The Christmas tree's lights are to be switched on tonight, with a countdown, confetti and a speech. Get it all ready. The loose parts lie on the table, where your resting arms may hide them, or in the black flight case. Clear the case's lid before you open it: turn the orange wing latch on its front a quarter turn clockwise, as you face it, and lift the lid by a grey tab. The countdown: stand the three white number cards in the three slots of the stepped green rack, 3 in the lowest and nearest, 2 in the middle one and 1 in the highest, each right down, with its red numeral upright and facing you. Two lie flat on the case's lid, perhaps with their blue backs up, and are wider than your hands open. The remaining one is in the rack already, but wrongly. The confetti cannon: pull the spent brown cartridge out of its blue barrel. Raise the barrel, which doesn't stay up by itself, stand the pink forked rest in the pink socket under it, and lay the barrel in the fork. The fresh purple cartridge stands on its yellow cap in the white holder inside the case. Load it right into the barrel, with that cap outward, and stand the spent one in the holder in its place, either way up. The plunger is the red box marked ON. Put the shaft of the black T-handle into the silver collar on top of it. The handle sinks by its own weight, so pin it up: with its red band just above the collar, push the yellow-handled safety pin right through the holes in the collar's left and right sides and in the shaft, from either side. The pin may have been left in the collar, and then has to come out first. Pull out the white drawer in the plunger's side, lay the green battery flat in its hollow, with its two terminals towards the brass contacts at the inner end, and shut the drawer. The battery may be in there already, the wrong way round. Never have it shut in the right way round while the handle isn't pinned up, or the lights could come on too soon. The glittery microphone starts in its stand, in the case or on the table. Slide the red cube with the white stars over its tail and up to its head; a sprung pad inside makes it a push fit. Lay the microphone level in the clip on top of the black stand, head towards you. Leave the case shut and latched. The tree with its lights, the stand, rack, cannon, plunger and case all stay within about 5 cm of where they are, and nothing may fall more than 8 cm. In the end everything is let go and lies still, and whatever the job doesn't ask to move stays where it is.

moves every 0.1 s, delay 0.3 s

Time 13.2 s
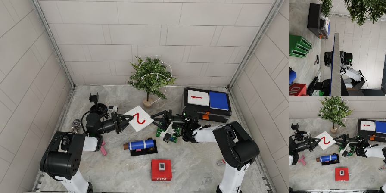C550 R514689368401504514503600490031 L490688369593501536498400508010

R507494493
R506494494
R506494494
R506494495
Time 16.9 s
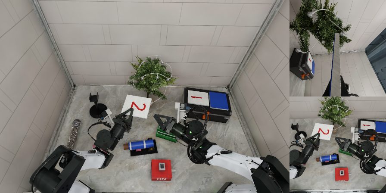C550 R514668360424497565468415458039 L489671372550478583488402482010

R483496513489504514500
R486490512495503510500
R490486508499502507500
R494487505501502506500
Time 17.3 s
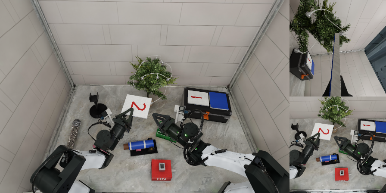C550 R512671362428498570483403480039 L489671372550477583488403481010

R494489504502501504500
R494490504502501504500
R494491504502501503500
R495492503502501503500
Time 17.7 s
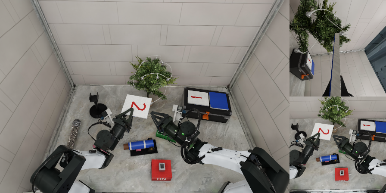C550 R511670364429497571487402483039 L489671372550477583488403481010

R497495502
R499497501
hold
hold
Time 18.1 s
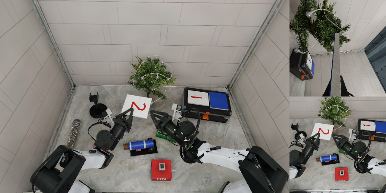C550 R509668364430494571489402481039 L489671372550477583488403481010

hold
hold
hold
R494501505500500498500
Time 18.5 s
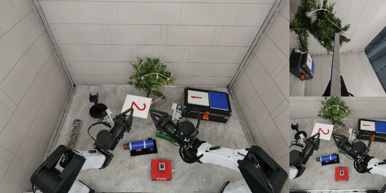C550 R509668365430493571490403480039 L489671372550477583488403481010

R488500510500500497500
R483500514500500497500
R482502515500500496500
R485506512499500496500
R488507510499500496500
R491507508499500496500
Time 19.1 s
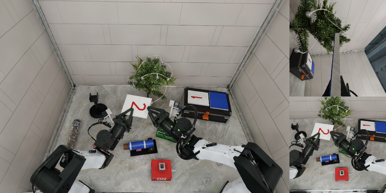C550 R505665369430492571490403479039 L489671372550477583488403481010

R493507508499501496500
R495507505499501496500
R498508502499501496500
R499508501499500496500
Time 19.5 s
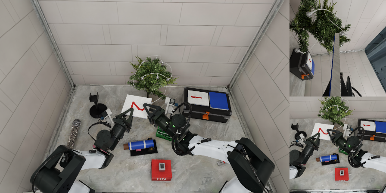C550 R501665372430492571490403479039 L489671372550478583488403481010

R500508501499500497500
R500508501499500497500
R500508501499500497500
R500507501499500497500
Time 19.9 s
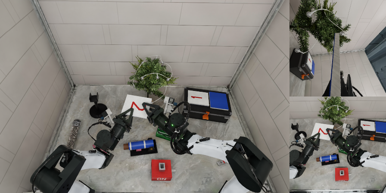C550 R501665372430492571490403480039 L489671372551478583488403481010

R500505500
R500503500
hold
hold
hold
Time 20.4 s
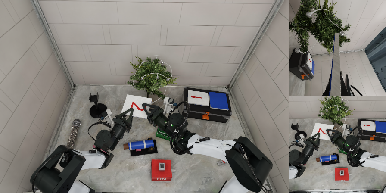C550 R501667373430495571487403480039 L489671372551478583488403481010

hold
R501499500500500500461
R501500500500500500461
R500499500501500500483
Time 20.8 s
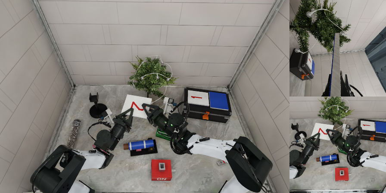C550 R501667373430495571487403481039 L489671372551478583488403481010

R500499500501500500492
R500499500501500500492
R500499500501500500492
hold
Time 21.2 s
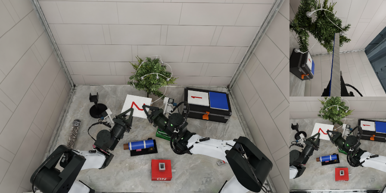C550 R501667373430496571486403481009 L489671372550478583488403481010

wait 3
L500500500500500501522
L500499500500500501522
L495502491500500501518
L490504483
L483506473
L480504468
L482501471
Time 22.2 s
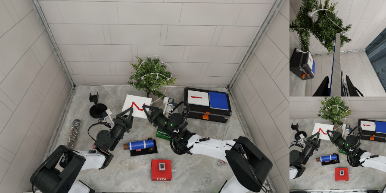C550 R501667373430496571485403480009 L488673370551480584489402483030

L486498476503500499500
L492495487
L495495494
L498497498
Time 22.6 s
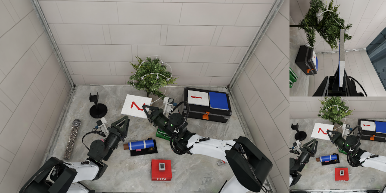C550 R501667373430495571486403479009 L483676361551480584489402484030

L498498499
L498499499
L498498499
L499499499
